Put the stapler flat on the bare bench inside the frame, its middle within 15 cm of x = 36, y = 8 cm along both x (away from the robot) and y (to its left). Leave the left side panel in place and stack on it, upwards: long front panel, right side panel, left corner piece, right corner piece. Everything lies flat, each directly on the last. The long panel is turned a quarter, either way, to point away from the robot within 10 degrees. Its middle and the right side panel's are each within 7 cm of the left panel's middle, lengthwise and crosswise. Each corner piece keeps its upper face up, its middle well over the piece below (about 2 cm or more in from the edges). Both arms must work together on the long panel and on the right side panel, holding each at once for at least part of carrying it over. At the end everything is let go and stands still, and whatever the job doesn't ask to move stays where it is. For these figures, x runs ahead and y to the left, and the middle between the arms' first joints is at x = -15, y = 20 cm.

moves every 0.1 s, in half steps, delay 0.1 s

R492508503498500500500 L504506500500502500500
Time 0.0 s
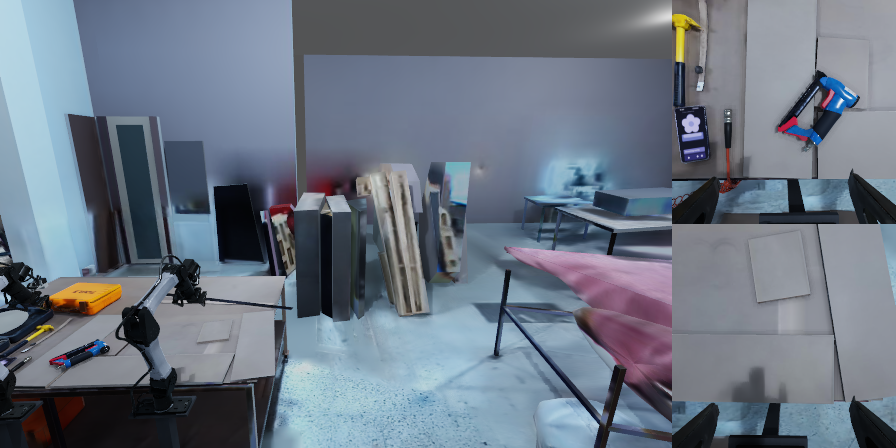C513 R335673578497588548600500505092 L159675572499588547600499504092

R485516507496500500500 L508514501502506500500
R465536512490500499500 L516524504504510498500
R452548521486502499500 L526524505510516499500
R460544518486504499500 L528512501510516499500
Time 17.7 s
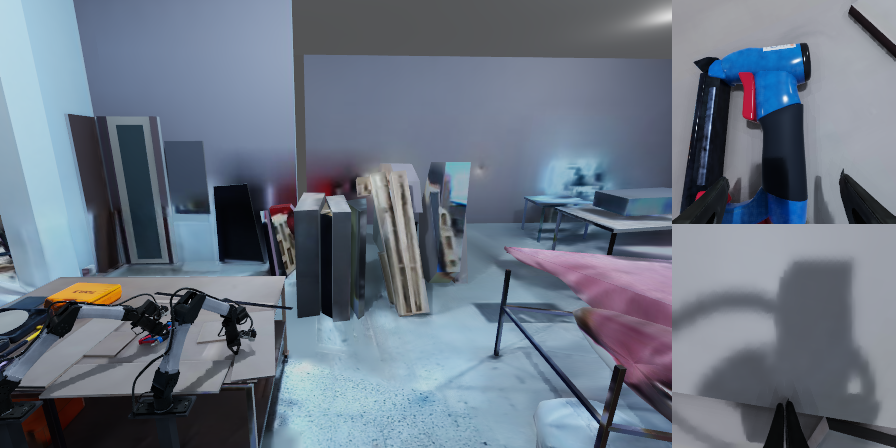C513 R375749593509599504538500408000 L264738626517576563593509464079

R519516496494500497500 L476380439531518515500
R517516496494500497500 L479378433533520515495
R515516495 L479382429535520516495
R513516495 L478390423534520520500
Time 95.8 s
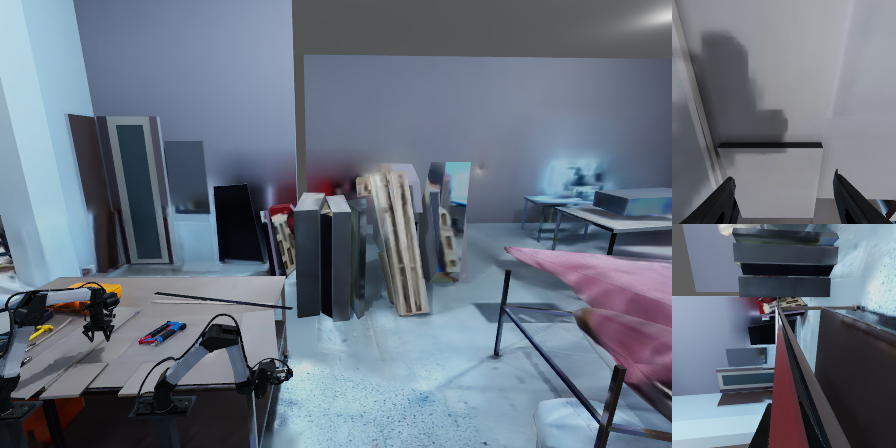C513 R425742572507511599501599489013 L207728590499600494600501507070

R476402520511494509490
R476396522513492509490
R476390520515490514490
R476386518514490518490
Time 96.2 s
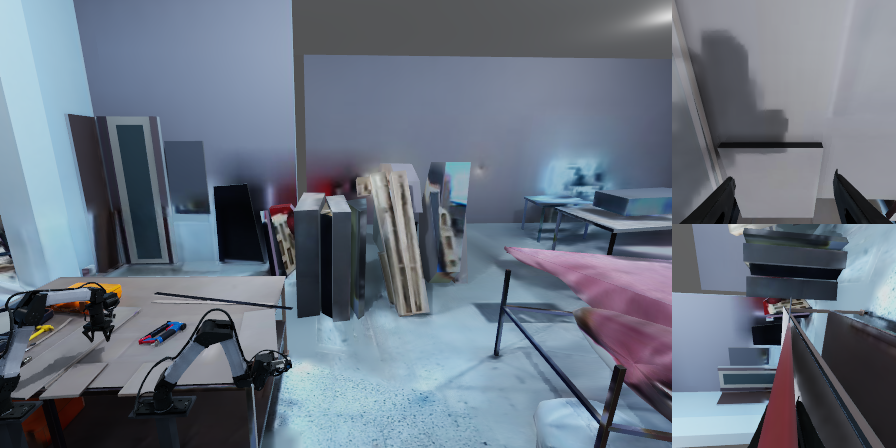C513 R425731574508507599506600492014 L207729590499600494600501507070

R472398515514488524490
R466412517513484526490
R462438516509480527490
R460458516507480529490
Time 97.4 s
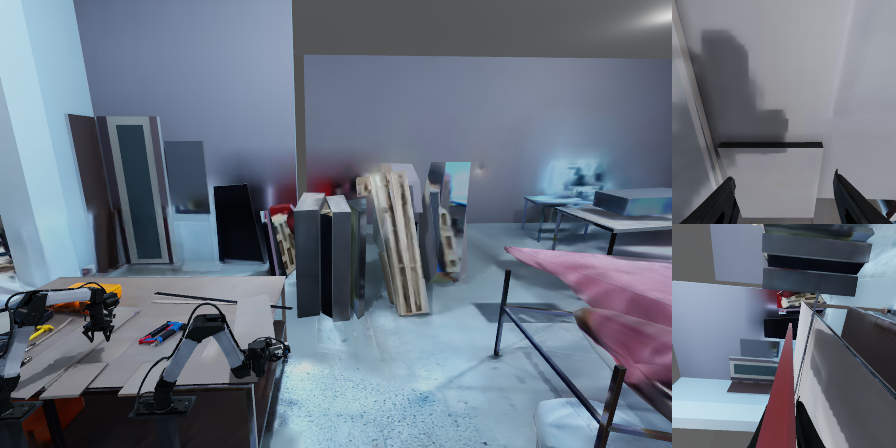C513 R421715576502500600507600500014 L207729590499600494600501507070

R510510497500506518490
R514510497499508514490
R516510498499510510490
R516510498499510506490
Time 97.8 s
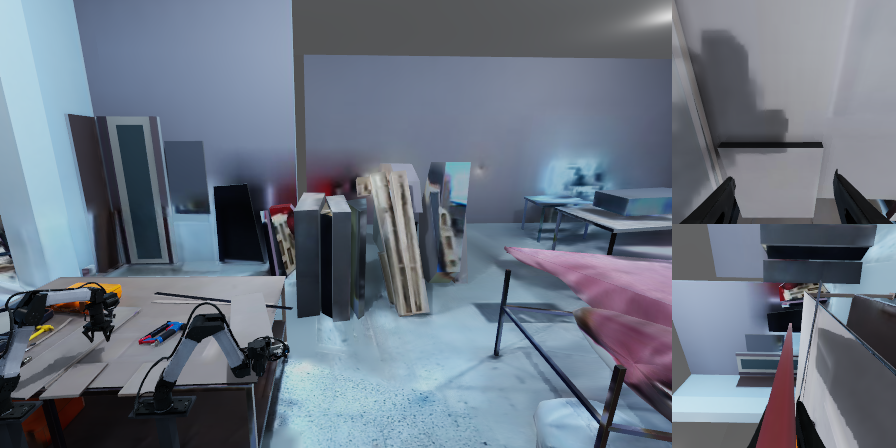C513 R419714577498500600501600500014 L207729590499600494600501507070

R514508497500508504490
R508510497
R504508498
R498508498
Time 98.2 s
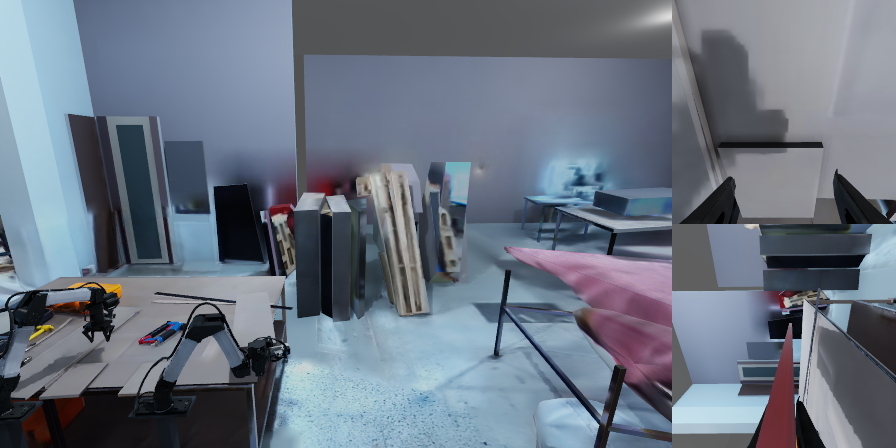C513 R422714577504500600499600500014 L207729590499600494600501507070

R496508500
R494508499
R489506505 L501494508502496496500
R483504510 L501488514505494492500
R469498523502494500490 L499474532514486483500
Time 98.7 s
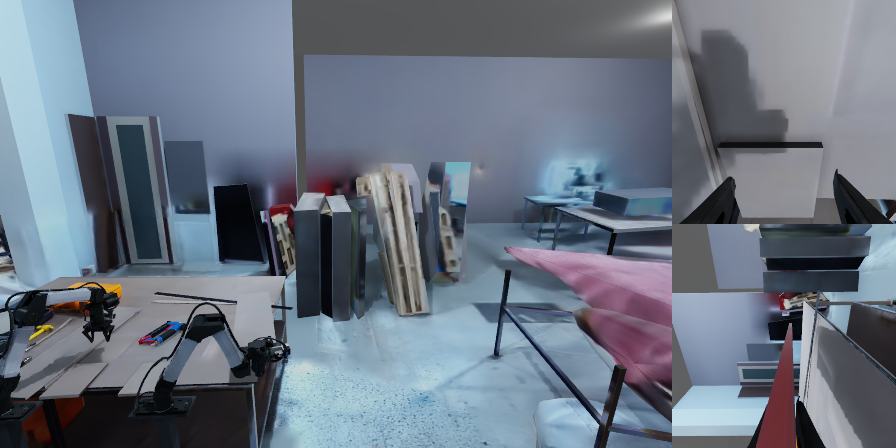C513 R422715577504500600498600500014 L207729590500600494600501507070

R458488540502492500490 L499460548521480474500
R444480558504490502490 L502450557527476471500
R435470566504490502490 L504448555525474468500
R446462555506492499490 L508460541519480474500
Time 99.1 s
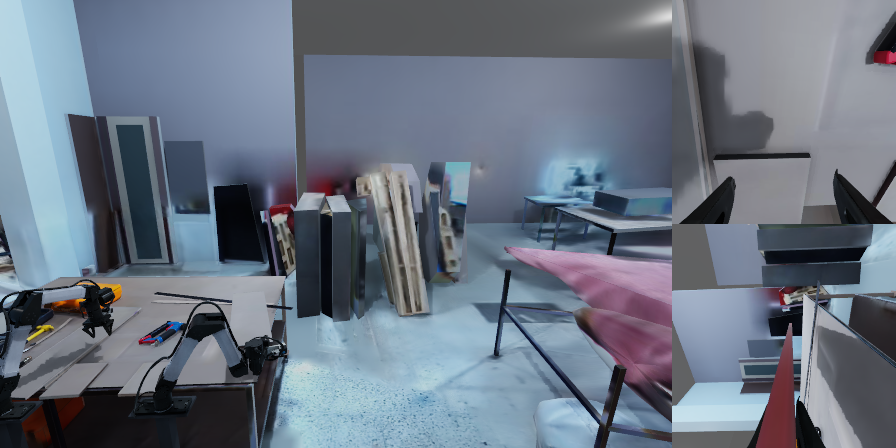C513 R415717582500500600495600500014 L206724597511599505598488515070

R449450549507496495490 L506464537515480473500
R449440549509498491490 L508466537517480474500
R451436549509502491490 L506464537517480474500
R446438551511502491490 L504464535517480474500
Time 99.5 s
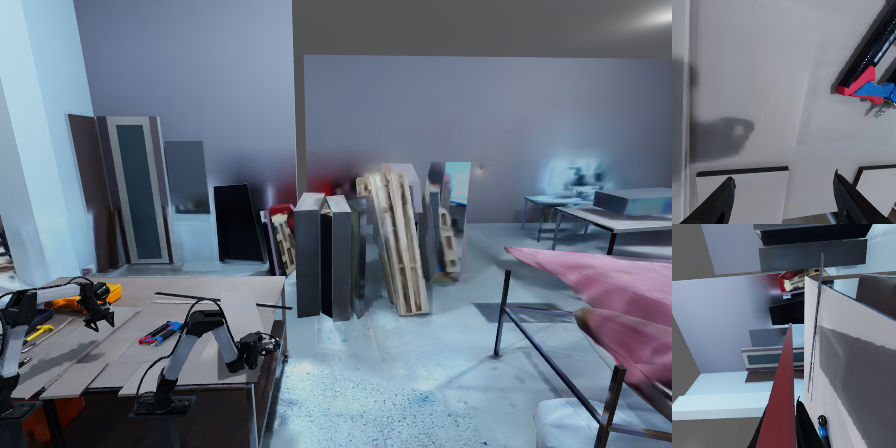C513 R404716590493499600492600500014 L207719604522596517594474522070

R442440550511502491490 L506464537517478474500
R445442547511504491490 L506466537515478473500
R443440546511504491490 L506468535515478473500
R441436544513504489490 L508468537515478471500
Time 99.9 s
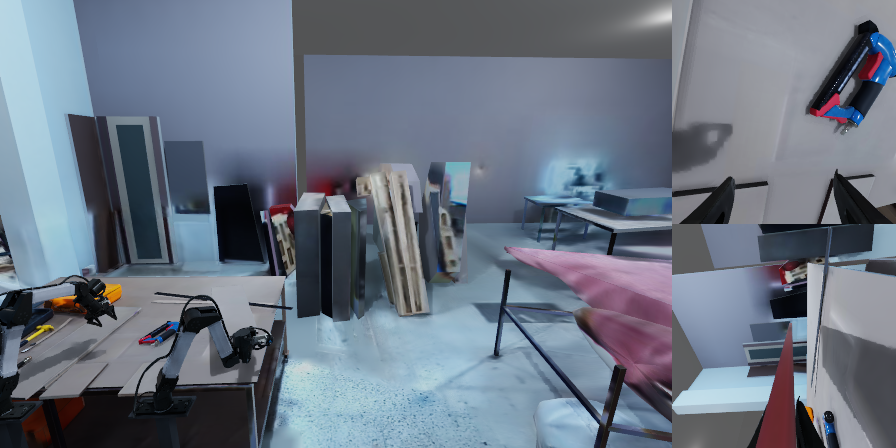C513 R393714598489499599490600500014 L207714610531590530588460527070

R445432541513506487490 L509470533513480473500
R442432538515506488490 L511472533513480471500
R438432536515506488490 L512472535515480471500
R440434534515508488490 L511474533513480471500
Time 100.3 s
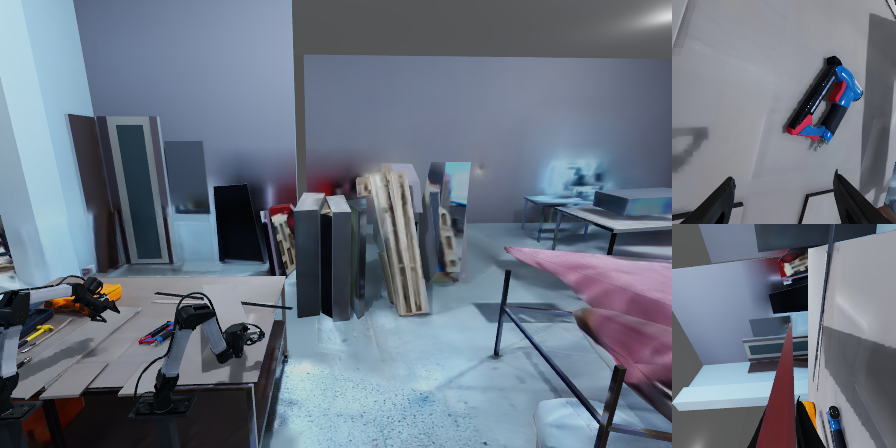C513 R381713605486499599489599499014 L208710617539581543579447529070

R438432532518508486490 L513476533513480471500
R436428532520508484490 L515476534513478471500
R439426528520508484490 L515480532511480473500
R437422526522508482490 L517482532511480473500
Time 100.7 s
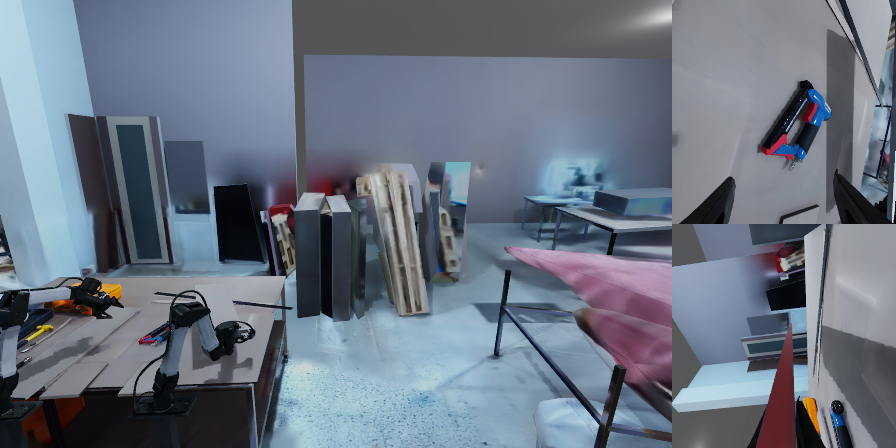C513 R368714610485501599487599497014 L210707624544571555569434530070

R433418525524506482490 L521482534513480471500
R435418523526506481490 L521484530513480471500
R433416521528506481490 L523490529511480471500
R430414519528506481490 L529492529511480471500
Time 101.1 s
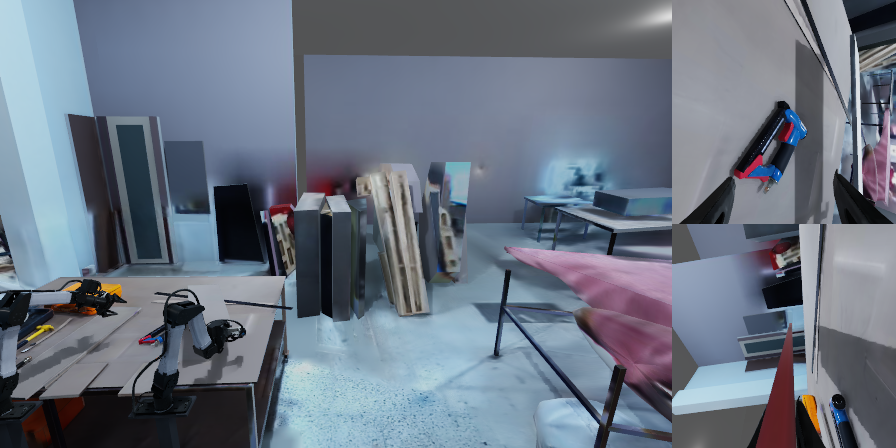C513 R355715613484504599486599494014 L212704631546558567556422528070

R432406517532506481490 L529494529511482473500
R430398519534506479490 L529504533509480475500
R428394519536506482490 L528516537507478475500
R432390519538506482490 L530528537504478476500
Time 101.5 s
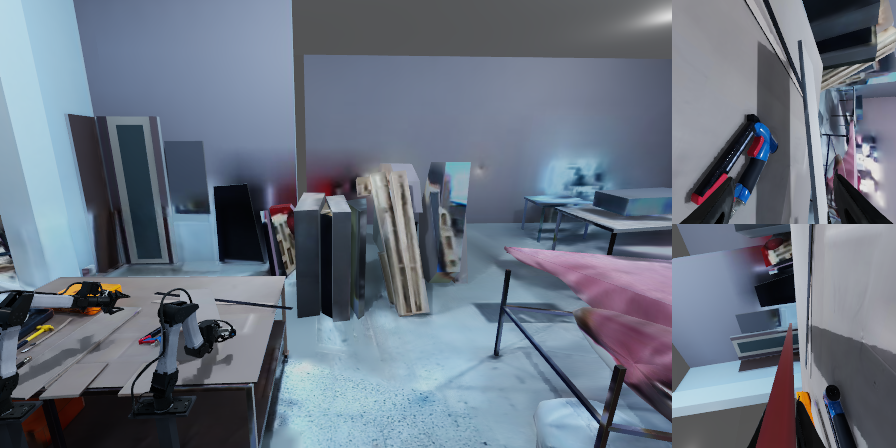C513 R341718615484508598488599490014 L216698636548541578542412520070

R432388519540506484490 L532548538501478476500
R429384521542506486490 L532554540501478474500
R433380521541506488490 L530552539502478476500
R435380521543506490490 L530552541502478476496
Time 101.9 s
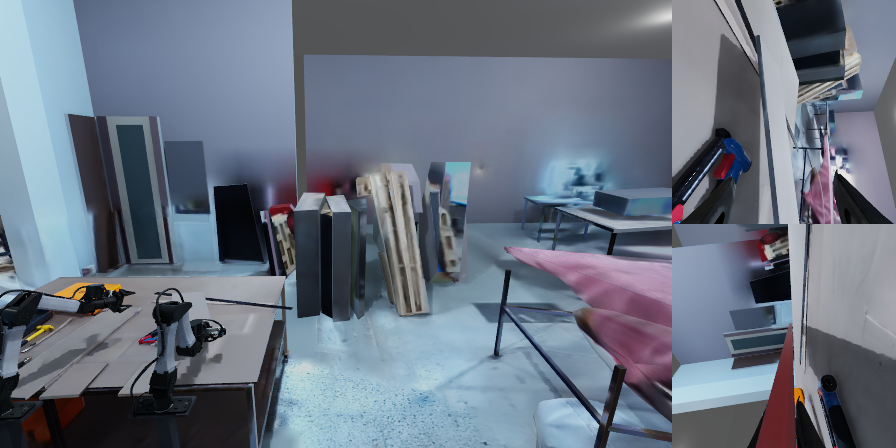C513 R328720617483510598492599489014 L221697642546526585529405514070

R439378522543506492490 L528550539502478476500
R447372523545506493490 L526548537502480478500
R465372525547508497490 L519542530500484482500
R473370527547508497490 L519532532502484482500
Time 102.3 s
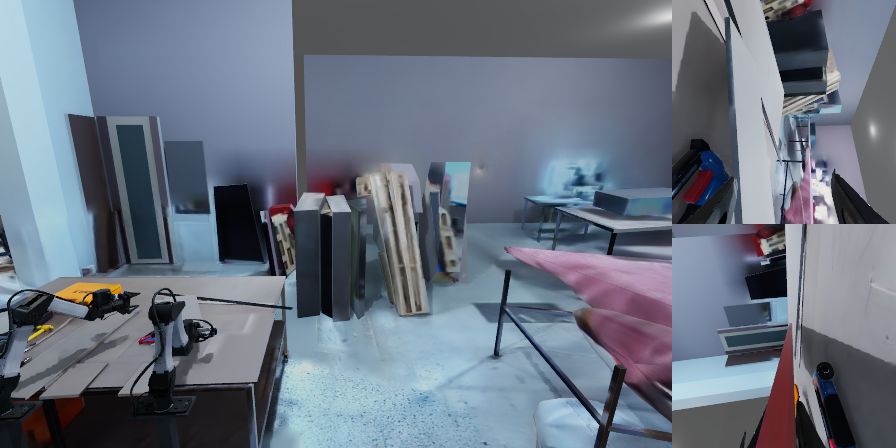C513 R316721617482512598495599487014 L226701646541516590517402510067

R477366530548506499490 L521522534506484483500
R479366532548506501490 L525518535508486483500
R478366534548506501490 L525512533508488485500
R476366534548504501490 L519508532507488487500
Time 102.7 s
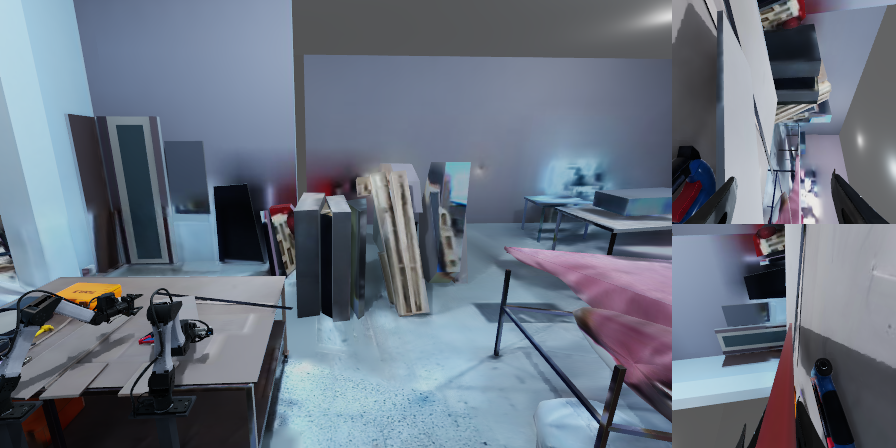C513 R313721616484513598497599487014 L228704649536511593510401508067

R480366534548502501490 L515504528505490488500
R478364536548502503490 L517506526505490488500
R476364538548500503490 L519506526507492489500
R474364539548500503490 L521508526507492489500
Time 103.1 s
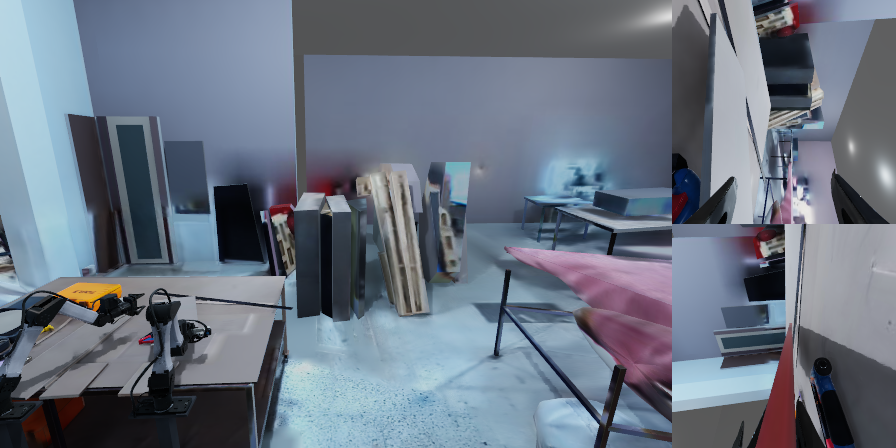C513 R311721616485513598498599486014 L229704652532506594505400504067

R478362540550500503490 L518512522503494492500
R482360538550500505490 L514510518501496494500
R486358537552500505490 L513506513503496494500
R488356537552500505490 L513506513
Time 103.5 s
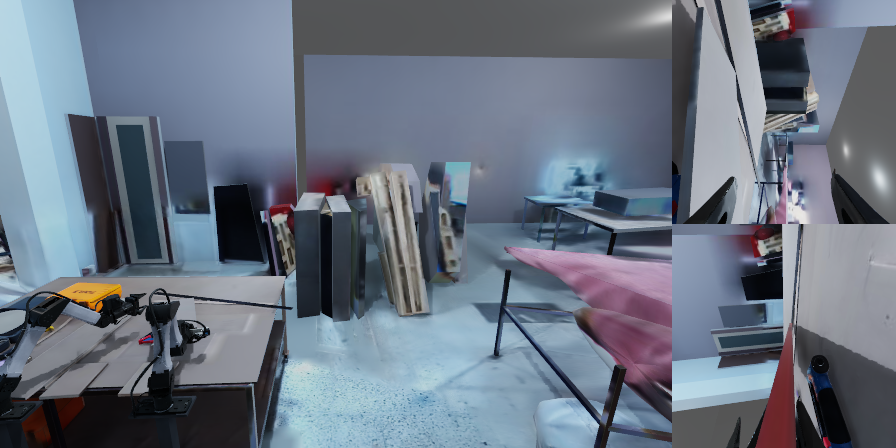C513 R309722616485514598499599485014 L230704653530504595503400503067

R488356537552500505490 L513508513
R488356537552500505490 L513510511
R488360535550500507490 L511510507
R491378527541500508490 L506504505
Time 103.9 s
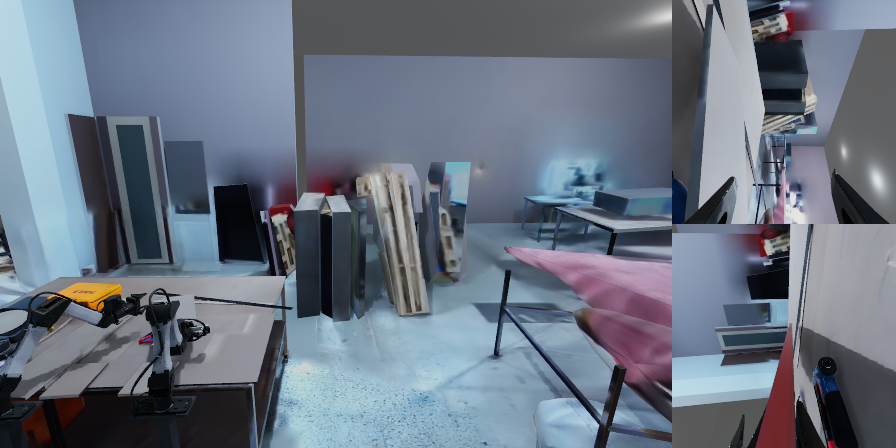C513 R309718618485509598500600491014 L231705654529503596501400503067

R494406517531500507490 L502498504
R499438506520500504490 L500494502
R502466498510502503490
R502484496
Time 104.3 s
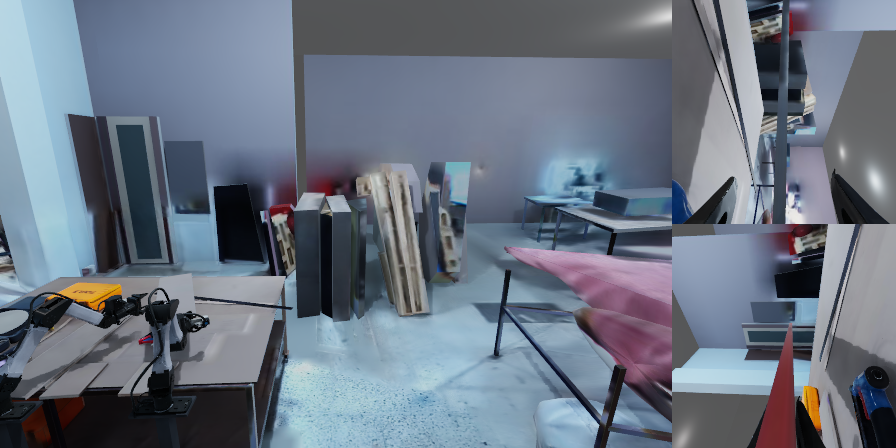C513 R307706622484493599496600506014 L232705655529502596500400502067

R502490496
R502492498
R504492498
R504494498
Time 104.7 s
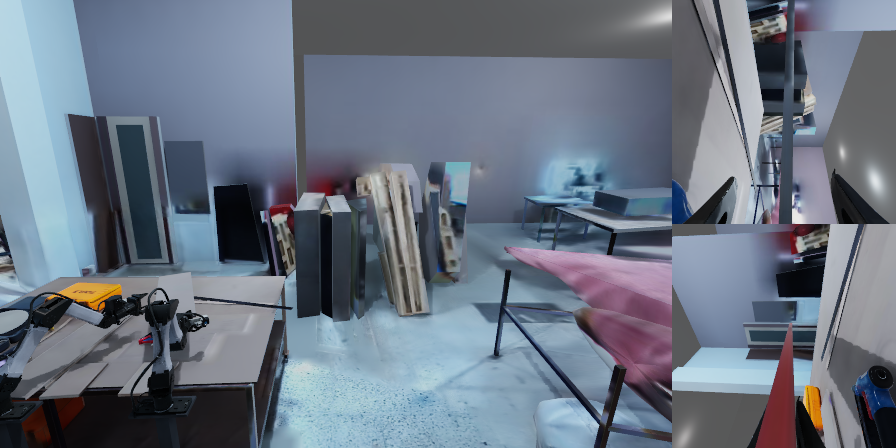C513 R307706622484493598496600507014 L232705655529502596500400502067

R504496498
R504498498
hold
hold
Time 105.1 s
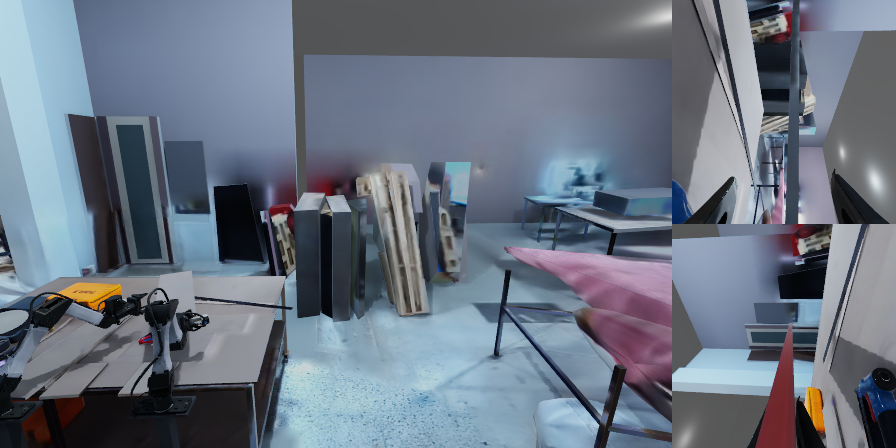C513 R308705622485492599496600508014 L232705655529502596500400502067

hold
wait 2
L505498511500500502495
L510496521502500502495
L528492537502500504491
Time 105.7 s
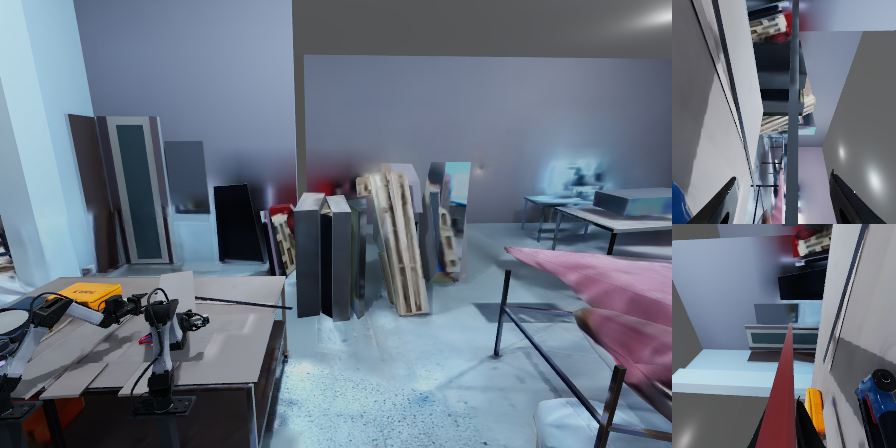C513 R308705622486492599496600508014 L232704656529501596500400501063

L543494547501498506493
L560496542501498506490
L569498535502498504493
L558502526502498504494
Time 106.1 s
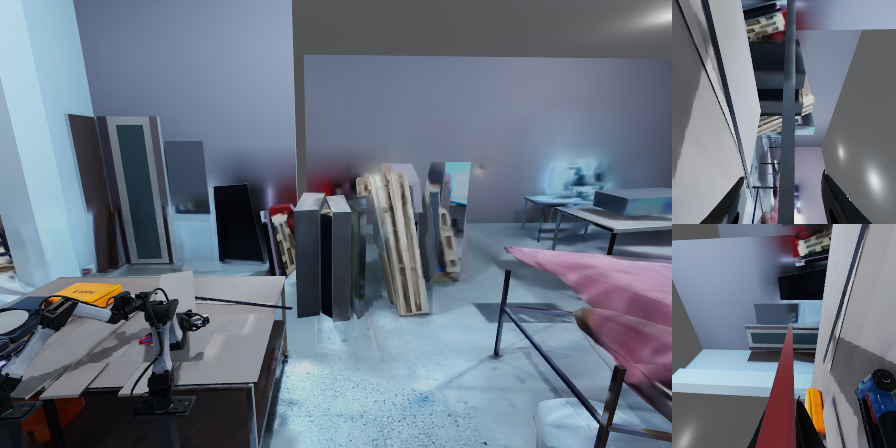C513 R308705622486492599496600508014 L240703663529501596500400501051

L540502520
L517504512499496506460
L501502506499496506460
L500502502499498506476
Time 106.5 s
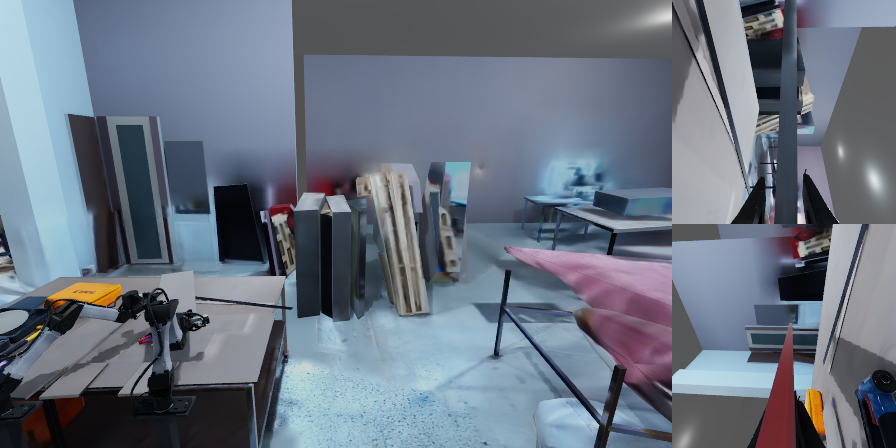C513 R308704622486492599496600508014 L247703666529500596501400500019

R496504498 L500504502500498504488
R496504498 L500504502500498502488
R496504498 L500504502500500502488
R496504498
R496504498
R485506492 L488504495
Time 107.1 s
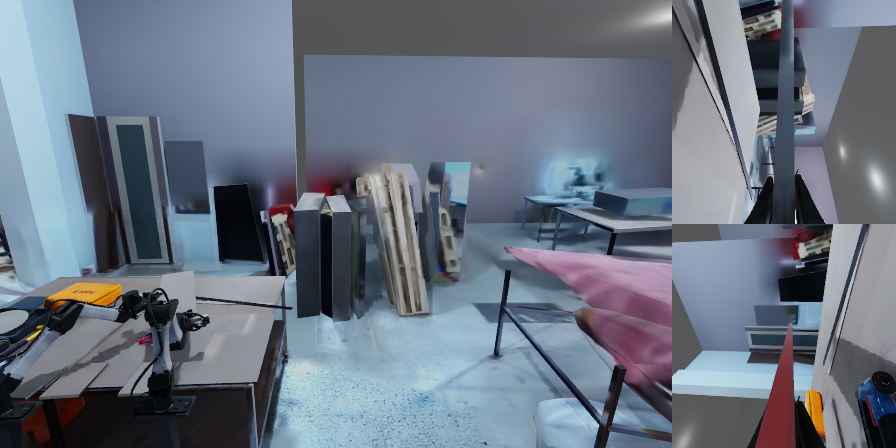C513 R308704622487492599497600508014 L247703666529500596502400500014

R473508485496496498490 L477508490
R449512473494498497490 L452512475
R424514460494498497490 L430516462
R427506464 L433502463
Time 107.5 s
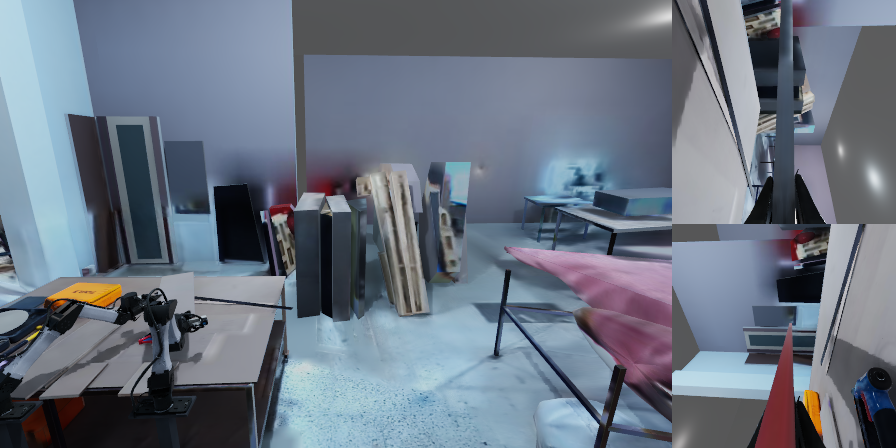C513 R305706620488494599498600506014 L244706664530501595500400501013

R428498462498496500490 L430484460
R422494458 L424476458504498504490
R424494458500496498490 L426476458504498504490
R420500457 L424480456504498504490
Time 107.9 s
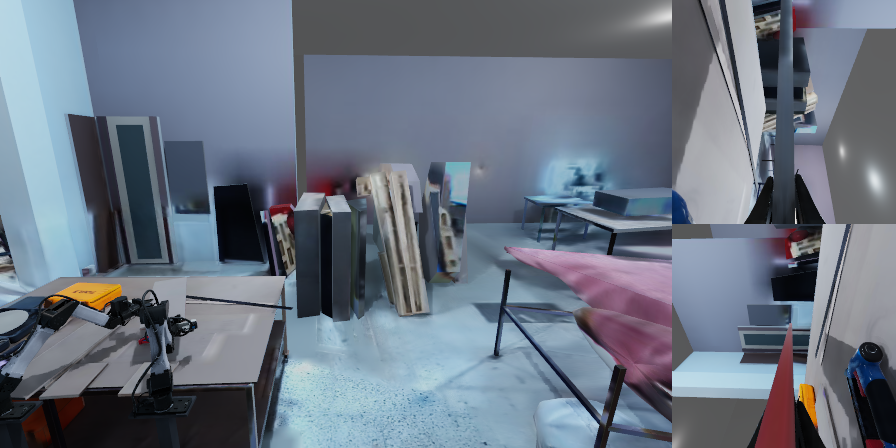C513 R295708614488496599499600504014 L234710659531503595499400503013

R418502453498496496490 L420482453
R422504458 L426482456
R420506457498498496490 L424484458504498504490
R414508457496496496490 L418486455504498504490
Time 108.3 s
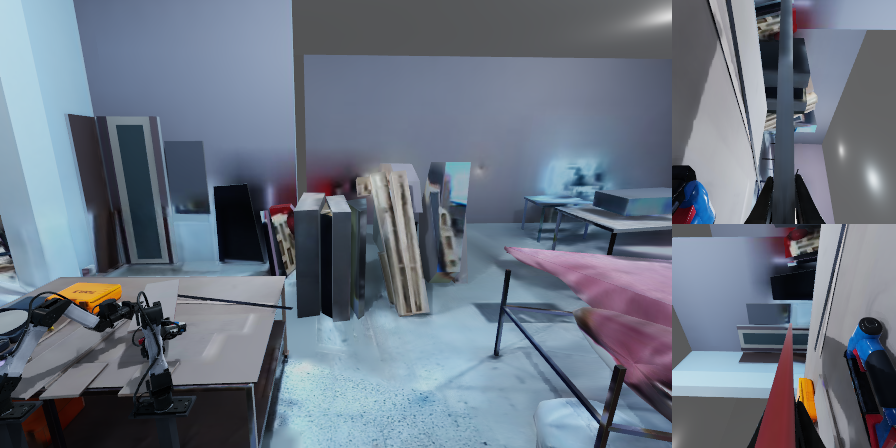C513 R284708608489497599499600503014 L224711653532503595499400504013

R416510461496496496490 L422486456504498504490
R411510465496496496490 L416486459504498504490
R403512468496494496490 L406484460505498507490
R402512472496494496490 L403482462505496507490
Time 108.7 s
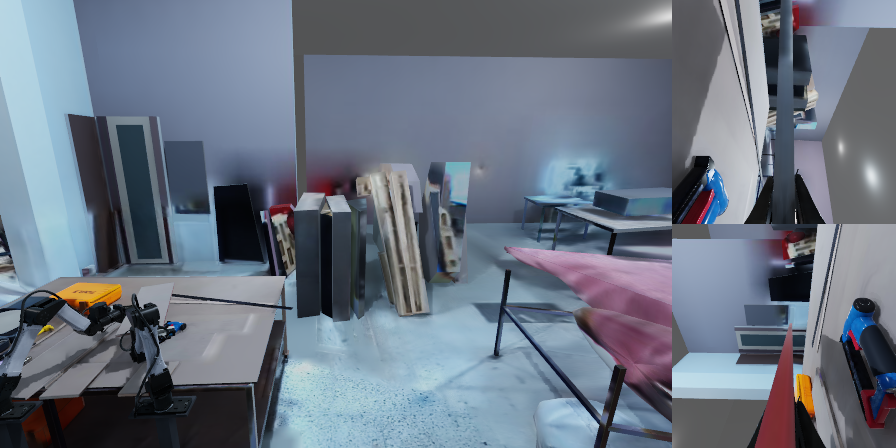C513 R275709600492498600500600502014 L216712647534504594498400505013

R398518471496494496490 L401488462505496507490
R395526469496494496490 L399494461503496506490
R404530472494494495490 L409498464501496508490
R403532470494496495490 L409500464501498508490
